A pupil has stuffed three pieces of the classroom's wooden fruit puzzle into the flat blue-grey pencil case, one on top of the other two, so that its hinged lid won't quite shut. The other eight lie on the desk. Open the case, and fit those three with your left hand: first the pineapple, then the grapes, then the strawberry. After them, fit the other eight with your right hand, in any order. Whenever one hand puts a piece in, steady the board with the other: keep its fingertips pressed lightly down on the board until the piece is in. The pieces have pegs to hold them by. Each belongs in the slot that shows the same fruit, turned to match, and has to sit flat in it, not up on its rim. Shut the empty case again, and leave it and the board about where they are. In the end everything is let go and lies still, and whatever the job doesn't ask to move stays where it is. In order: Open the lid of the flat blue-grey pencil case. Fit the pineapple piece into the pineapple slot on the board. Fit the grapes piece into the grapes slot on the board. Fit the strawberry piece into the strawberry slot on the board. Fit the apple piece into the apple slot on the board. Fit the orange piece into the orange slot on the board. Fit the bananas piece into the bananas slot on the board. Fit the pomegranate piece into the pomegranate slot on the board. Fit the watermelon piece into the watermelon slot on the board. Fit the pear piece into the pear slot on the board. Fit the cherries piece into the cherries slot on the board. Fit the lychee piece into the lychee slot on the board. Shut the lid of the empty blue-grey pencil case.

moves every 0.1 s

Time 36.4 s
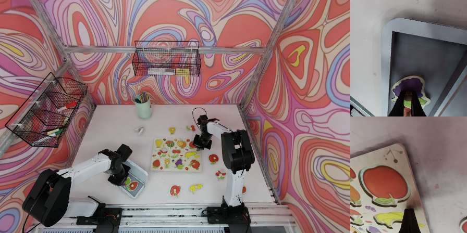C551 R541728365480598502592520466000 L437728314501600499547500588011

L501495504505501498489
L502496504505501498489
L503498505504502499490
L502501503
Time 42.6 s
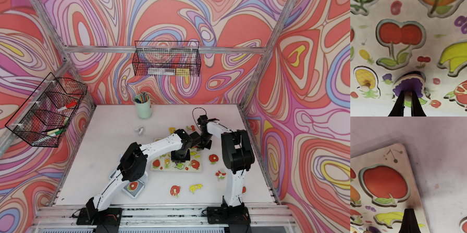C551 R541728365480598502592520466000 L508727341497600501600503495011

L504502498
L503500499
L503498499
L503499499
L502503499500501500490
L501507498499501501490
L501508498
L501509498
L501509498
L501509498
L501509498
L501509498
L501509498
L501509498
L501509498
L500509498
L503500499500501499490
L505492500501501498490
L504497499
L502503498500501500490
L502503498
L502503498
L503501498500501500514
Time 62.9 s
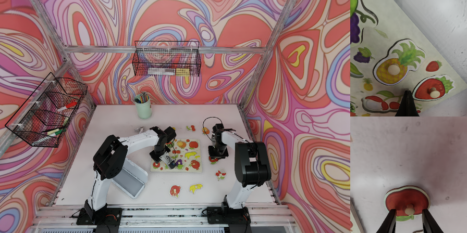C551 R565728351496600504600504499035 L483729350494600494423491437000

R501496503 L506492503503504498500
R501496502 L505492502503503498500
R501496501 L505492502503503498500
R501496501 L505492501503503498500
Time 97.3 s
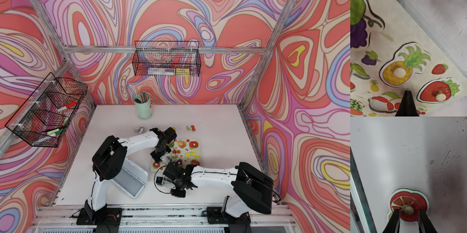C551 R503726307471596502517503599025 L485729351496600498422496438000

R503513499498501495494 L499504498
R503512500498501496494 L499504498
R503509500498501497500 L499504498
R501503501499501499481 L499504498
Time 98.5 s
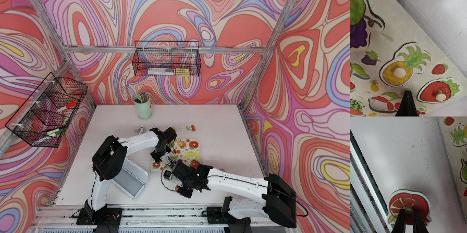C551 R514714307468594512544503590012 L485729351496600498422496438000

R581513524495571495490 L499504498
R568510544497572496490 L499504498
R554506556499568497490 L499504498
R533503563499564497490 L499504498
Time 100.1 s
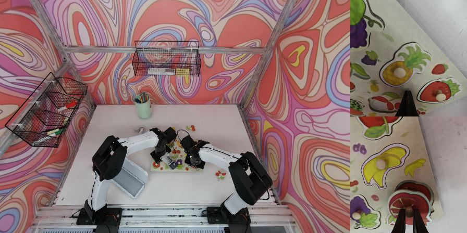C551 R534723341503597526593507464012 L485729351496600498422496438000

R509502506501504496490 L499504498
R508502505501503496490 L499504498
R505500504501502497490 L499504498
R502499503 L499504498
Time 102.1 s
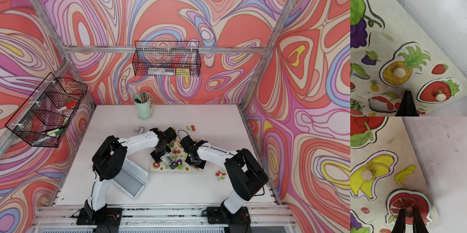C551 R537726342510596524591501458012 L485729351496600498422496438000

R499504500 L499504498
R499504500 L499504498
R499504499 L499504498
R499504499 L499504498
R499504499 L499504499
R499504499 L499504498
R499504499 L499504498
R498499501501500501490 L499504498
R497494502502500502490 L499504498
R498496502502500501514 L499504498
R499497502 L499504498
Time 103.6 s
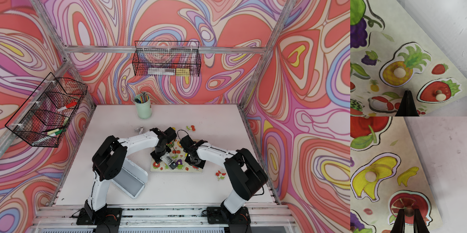C551 R536726343510596526591502458013 L485729351496600498422496438000

R498499500500500500500 L499504498
R502499499 L499504498
R502501498498500500500 L499504498
R503503497497500499500 L499504498
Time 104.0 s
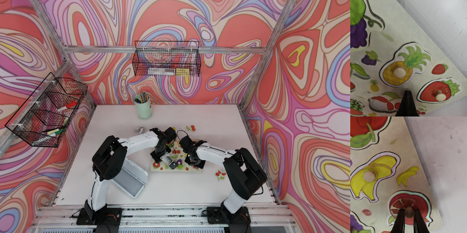C551 R536726343510596525591501458013 L485729351496600498422496438000

R502503497 L499504498
R501501497 L499504498
R501501497 L499504498
R501501497 L499504498
R501501497 L499504498
R501501497 L499504498
R501501497 L499504498
R501501497 L499504498
R501501498 L499504498
R501501498 L499504498
R500501498 L499504498
R501501498 L499504498
R501501498 L499504498
R501501498 L499504498
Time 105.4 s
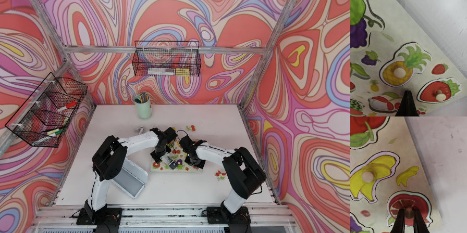C551 R536727342511596524591500458013 L485729351496600498422496438000

R501501498 L499504498
L499504498
R500500499500500500509 L499504498
R500499500500500500509 L499504498
R502489496499500500506 L499504498
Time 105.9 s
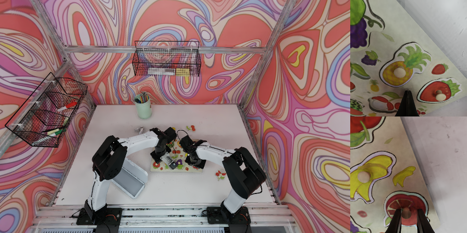C551 R537727342512597523591499458022 L485729351496600498422496438000

R503480492498500500500 L499504499
R507468491500506501500 L498490499501500500500
R512457492503512503500 L497475500502500500500
R532462482504530504513 L504462505509500498500
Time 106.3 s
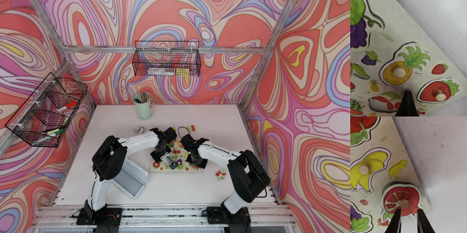C551 R539720339512597521588499453025 L485729350495600498422495438000

R550474472503545505513 L511449510515500496500
R567489460501559505508 L529440506526500490500
R575500450498565505500 L543433500535499485500
R573502450498566504500 L545459482531499485500
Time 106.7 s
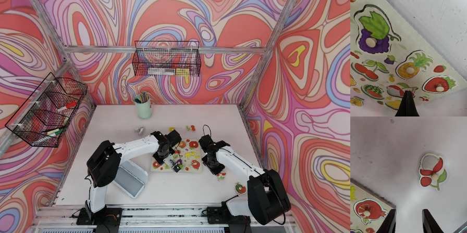C551 R560716328517598513549503413035 L492719347499599517419509441000

R567501455500563504500 L541488470524497489500
R562501461502559503500 L527511479516495492500
R560502464502556503500 L517517491512494493500
R554507469502549502500 L511509505509494493500
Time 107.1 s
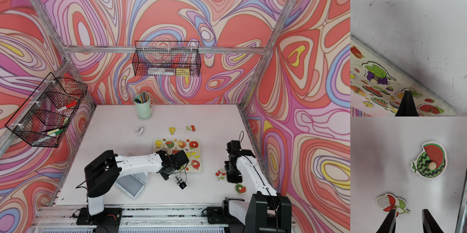C551 R582717315518598501484504401035 L499725334502596528418517445000

R548511473502543501500 L507503512507494494500
R531519480501530500500 L508495512506496494500
R520524488502520499500 L507490512505497495500
R508522495501509499500 L506489511504498495500
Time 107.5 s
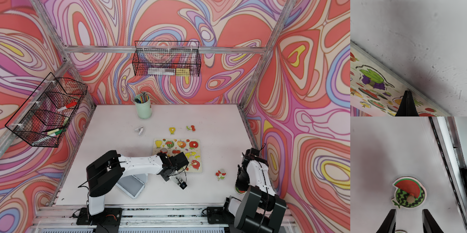C551 R591723306514599493453501412035 L499728335502595530420520443000

R504517498502505499500 L505489510504498496500
R503508502503502498500 L505489509504498496500
R503504503503502497500 L504489508503498497500
R502502502502501497500 L504490507503498497500
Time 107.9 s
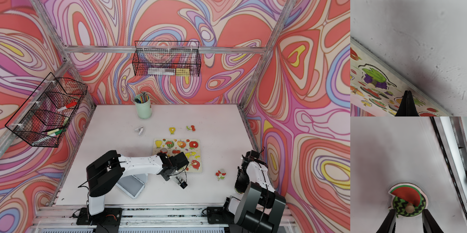C551 R591726306514599493451501413035 L500728336503595532421521443000

R502501501502501498500 L504490506502499497500
L505490504502500497500
L505491504502500497500
L504491504
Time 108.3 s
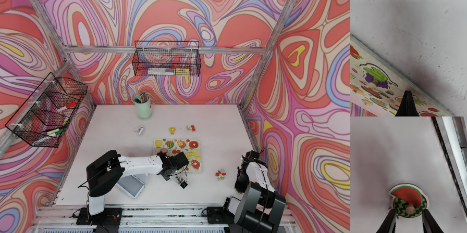C551 R591727306514599494451502413035 L500727337503595532421522443000

L504492503
R502499501 L503492502
L502494502
L501496501
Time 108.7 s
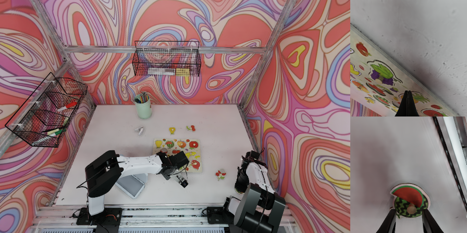C551 R592727307515599495450503413035 L501725337505594534422525443000

hold
hold
hold
R500500499499500500494 L498502502500499500500
R499501498499500501494 L497503505
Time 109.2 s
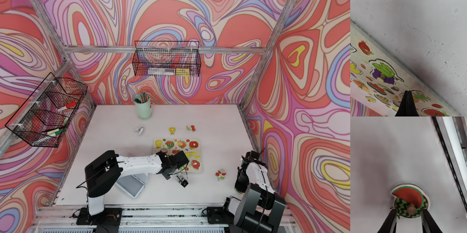C551 R592727306515599495450503413032 L501725338505594534422525443000

R499502498499500501491 L497504505
R499502497498500502495 L498506503
R497507494495500503492 L499508500
R495510491492500505495 L499509498
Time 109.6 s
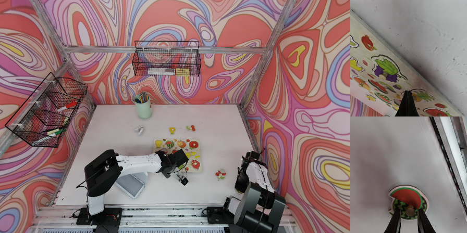C551 R592727306514599493450501414022 L501725339506594535423527442000

R495509492493500505494 L498511498
R497505495496500503500 L497512497
R497503497498500502481 L496514497498500503500
R498501497499500501482 L495515496498500503500
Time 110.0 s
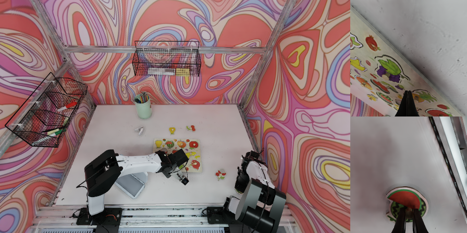C551 R592728306514599491450499414012 L502724340508593535424528442000

R495491493499500502489 L494516496498500503500
R493480490499500502489 L494517496498500503500
R490471499500494501489 L494517495498500504500
R488465510501489500490 L493517495498500504500
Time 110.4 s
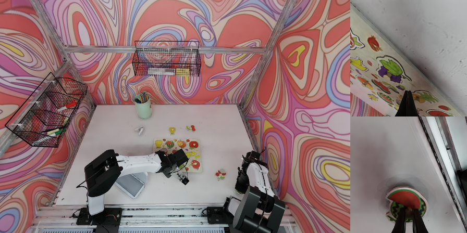C551 R590723305514599493451501413012 L502724340508593536424529442000

R474473528501474500490 L493517495498500504500
R460483536501463500490 L493517495497500504500
R445493542500454501490 L492517494497500505500
R439497546499450500490 L493516495497500504500
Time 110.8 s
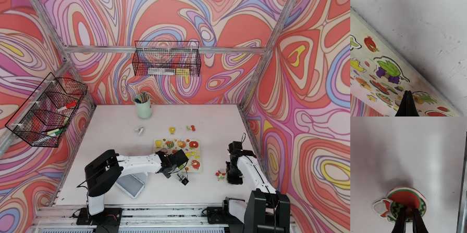C551 R578719316516599500491501400012 L501726340507593535424528442000

R434496552501446500490 L494513496498500504500
R430495558502442500490 L496508497
R427495559503439501490 L499503498
R425495559502437501490 L499502499
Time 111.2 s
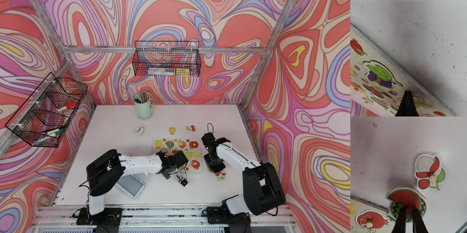C551 R556719333514599508550500413012 L500728339505594534423526442000

R425496558501434501490 L499502499
R424496556500432501490 L499502499
R424497554499431501490 L499502499
R424498550498430501490 L499502500
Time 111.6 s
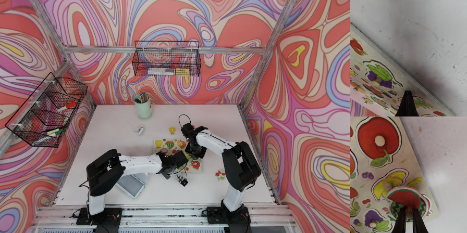C551 R533718352507599515592499461012 L500728339505594534423526441000

R426498546497431502490 L499502500
R429499541496432501490 L499502500
R432501540498435501490 L499502499
R435503540500437501490 L499502499
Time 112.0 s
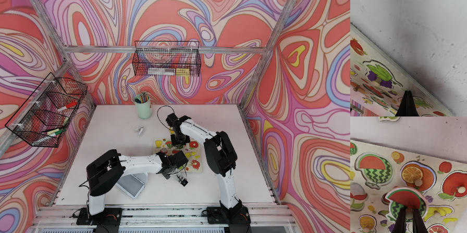C551 R511717370497599517597499522012 L500728339505594534423526441000

R449512528500449501490 L499502499
R462520518499460501490 L499502500
R479522503497475500490 L499502500
R485520499497484501490 L499502500
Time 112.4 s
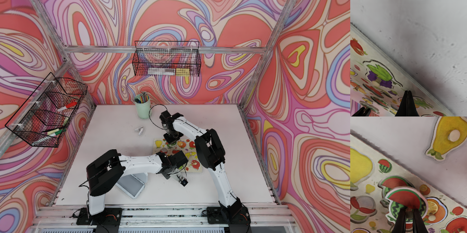C551 R502722377494599515584497554012 L500728339505594534423526441000

R487512498498490503490 L499502500
R487507499499493504490 L499502500
R487507498498495504490 L499502500
R488507497498496503490 L499502499
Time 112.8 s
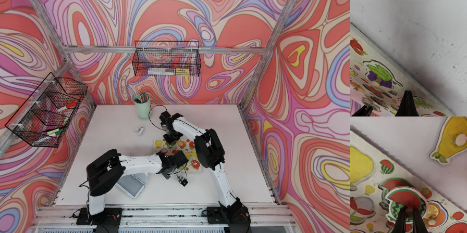C551 R501723377493599515582497558012 L500728339505594534423526441000

R489507497498497503490 L499502499
R489507497498497503490 L499502499
R490506497498497503490 L499502500
R492505498499498502490 L499502500
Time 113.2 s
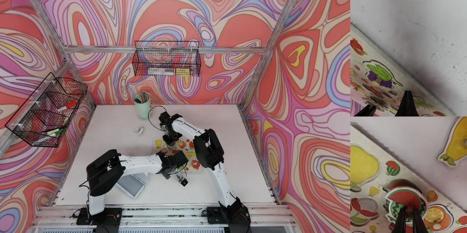C551 R499725377491599513581500559012 L500728339505594534423526441000

R495502500 L499502500
R498499501 L499502500
R500498502 L499502500
R500498502 L499502499
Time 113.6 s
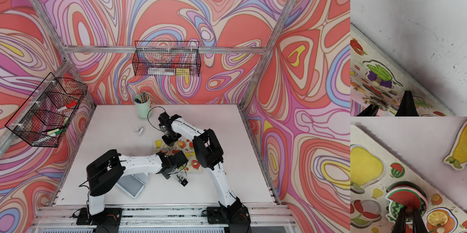C551 R498725376490599513580500560012 L500728339505594534423526441000

R501498501 L499502499
R501498501 L499502499
R501499501 L499502500
R501499501 L499502500
R501499501 L499502500
L499502500
L499502500
L499502500
L499502499
L499502499
L499502499
L499502500
R499501502500502500490 L499502500
R498503502501503501490 L499502500
R498503502 L499502500
R498504502 L499502500
R500508499499501499490 L499502499
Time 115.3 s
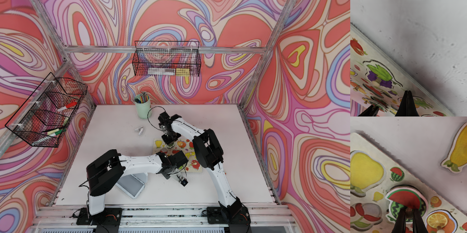C551 R498725378489598515581501559012 L500728339505594534423526441000

R501511497497501498490 L499502499
R502512496497501498490 L499502499
R502513496497501498490 L499502500
R502509497498501499490 L499502500
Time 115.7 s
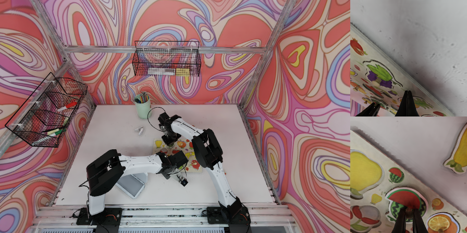C551 R498726377489598514581501559012 L500728339505594534423526441000

R501508497 L499502500
R501507497 L499502500
R502507497 L499502499
R502507497 L499502500
R502508497 L499502499
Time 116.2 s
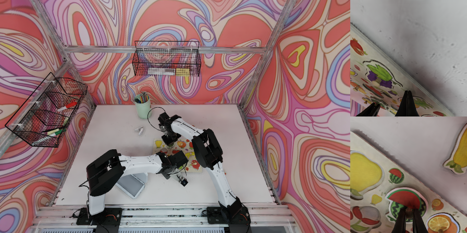C551 R498726377489598514581501559012 L500728339505594534423526441000

R502507497 L499502500
R502507497 L499502499
R502506497 L499502500
R502506497 L499502500
R502506497 L499502500
R502506497 L499502499
R501497498500500500490 L499502499
R500487500502501501490 L499502500
R501493499500501500490 L499502500
